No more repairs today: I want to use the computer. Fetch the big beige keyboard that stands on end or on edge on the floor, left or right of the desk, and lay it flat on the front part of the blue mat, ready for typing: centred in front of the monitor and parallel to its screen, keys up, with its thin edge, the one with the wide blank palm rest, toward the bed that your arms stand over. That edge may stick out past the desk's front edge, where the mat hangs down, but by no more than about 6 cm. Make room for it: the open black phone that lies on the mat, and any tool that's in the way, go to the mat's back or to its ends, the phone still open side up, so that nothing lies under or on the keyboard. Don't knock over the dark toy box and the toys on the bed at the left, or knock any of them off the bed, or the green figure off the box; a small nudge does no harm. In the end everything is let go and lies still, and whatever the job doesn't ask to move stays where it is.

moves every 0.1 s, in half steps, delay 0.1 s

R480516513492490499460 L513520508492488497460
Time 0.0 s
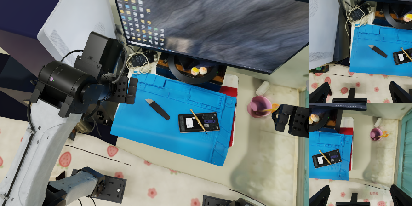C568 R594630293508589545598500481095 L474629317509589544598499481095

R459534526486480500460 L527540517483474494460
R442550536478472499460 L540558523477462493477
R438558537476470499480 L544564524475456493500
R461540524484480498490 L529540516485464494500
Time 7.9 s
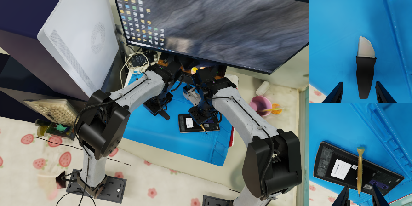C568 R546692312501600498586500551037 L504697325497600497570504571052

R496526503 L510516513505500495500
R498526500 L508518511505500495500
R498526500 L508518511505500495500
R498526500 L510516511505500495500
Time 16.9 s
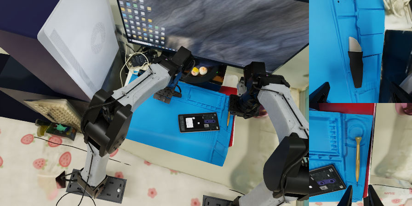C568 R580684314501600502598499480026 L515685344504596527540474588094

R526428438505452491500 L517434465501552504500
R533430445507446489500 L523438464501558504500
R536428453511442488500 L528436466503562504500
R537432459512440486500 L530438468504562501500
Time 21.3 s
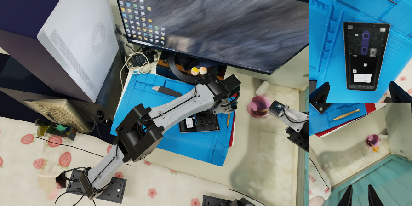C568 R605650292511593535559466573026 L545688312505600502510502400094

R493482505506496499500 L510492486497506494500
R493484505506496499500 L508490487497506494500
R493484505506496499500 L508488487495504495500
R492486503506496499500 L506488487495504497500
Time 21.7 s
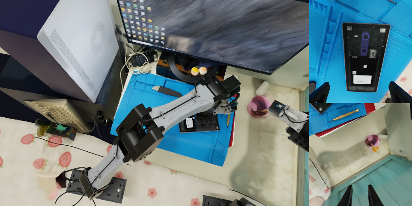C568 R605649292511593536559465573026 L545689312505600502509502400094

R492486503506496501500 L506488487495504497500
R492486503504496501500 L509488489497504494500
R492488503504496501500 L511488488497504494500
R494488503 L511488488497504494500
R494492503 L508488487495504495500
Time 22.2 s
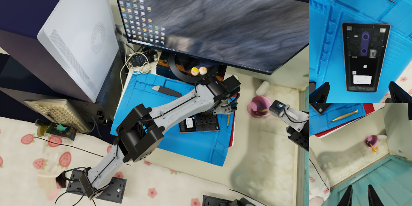C568 R605649292511593536559465573026 L545689312505600502509502400094

R494492503 L506488487495504497500
R494492503 L508488487495504497500
R494492503 L509488489495504495500
R494492503 L511486488497504494500
R494492501 L511486488497504494500
R496494501 L509486489497504494500
R498496500 L509486489497504494500
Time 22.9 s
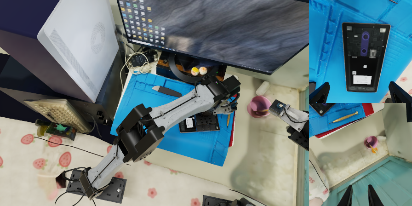C568 R604648293510592537558464573026 L545689312505600502509502400094

L509486489497504494500
L508486487495504495500
L508486487495504495500
L507488489497504496500
L509486491497504496500
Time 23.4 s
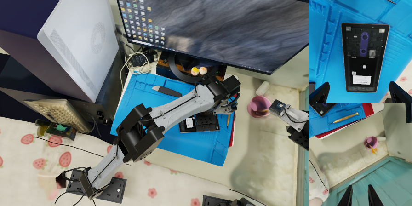C568 R604648293510592538558464573026 L546689312505600502509501400094

L509486491497504496500
L509486493497504494500
L509488493497502494500
L507488493
L511508490497504496500
L512526486497506496500
L510526484497506496500
L508532487497504496500
L511530492499504494500
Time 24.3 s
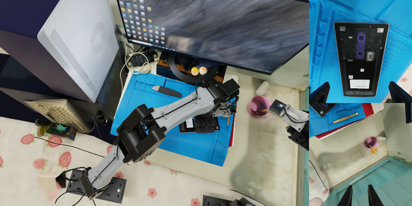C568 R604648293510592538558464573026 L545693310504600501507501400094

L512522496499502494500
L512518496499502494500
L514516496499502494500
L509514495
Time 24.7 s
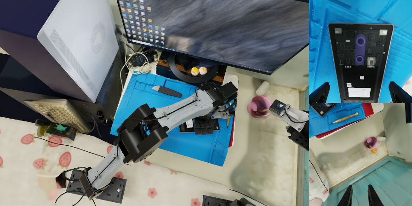C568 R604648293510592538558464573026 L546696311506600502507502400094

L507516493
L507516493
L505514491
L505514491
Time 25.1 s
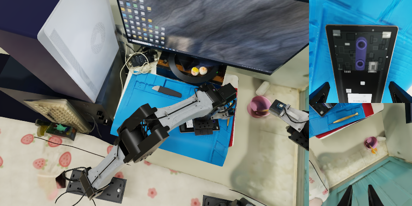C568 R604648293510592538558464573026 L546699311506600502507502400094

L505514493
L505514493
L505516493
L505512491
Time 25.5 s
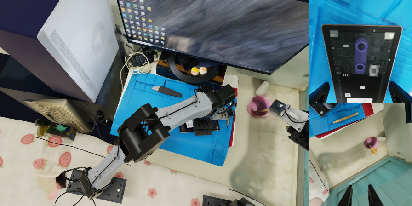C568 R604647293510592538558464573026 L546700311506600502507502400094

L505512491
L505512491
L505512491
L505512491
L505512493
L503512494
L501512494
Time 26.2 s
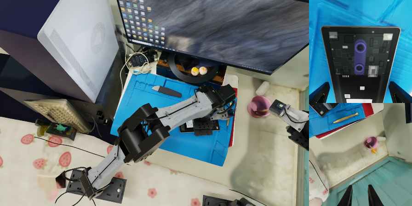C568 R604647293510592538558464573026 L547700311507600502507501400094

L501510494
L501510494
L501512494
L501510494
L501512494
L501510494
L501512494
L501510494
L501510496498502500495
L501508496498502500495
L500506498498500500490
L500504500498500502490
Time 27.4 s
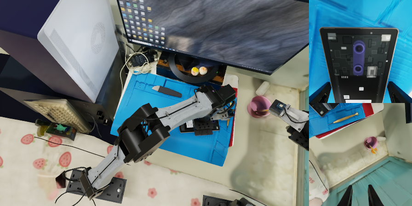C568 R604647293510592538558464573026 L547700310508600501506501400086

L498502500498500502490
L498502500498500502490
L494470501498500502490
L492438503498498502495
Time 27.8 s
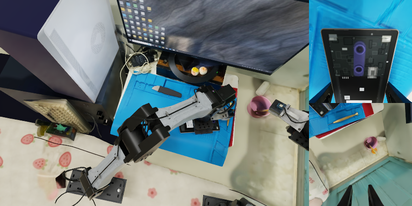C568 R604647293510592538558464573026 L547700310508600501506501400080

L470426516498484502495
L448420529498472502495
L442430530498468500505
L427426538500460498500
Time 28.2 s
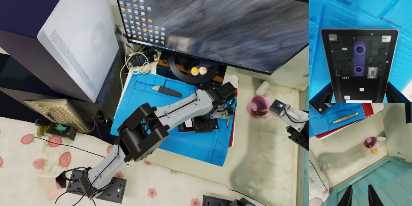C568 R604647293510592538558464573026 L543698312504600499513498401080

L421422541503456495500
L436426531505462495500
L434430533505460495500
L430438536505456495500
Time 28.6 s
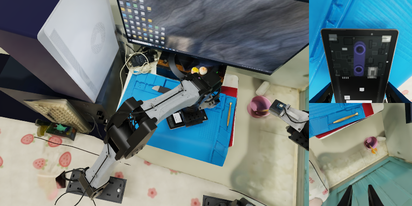C568 R604647293510592538558464573026 L532694317503600498531498405080

L438444531505462495500
L432446536507458495500
L429444538509456493500
L440446533509462493500
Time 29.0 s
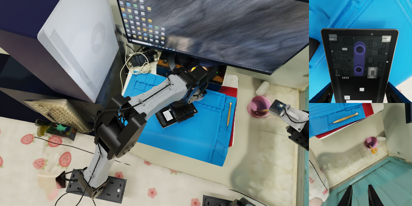C568 R604647293510592538558464573026 L521693320501600497548497412080

L434448535511458494500
L431450538513456494500
L439454529511462494500
L432456532511460494500
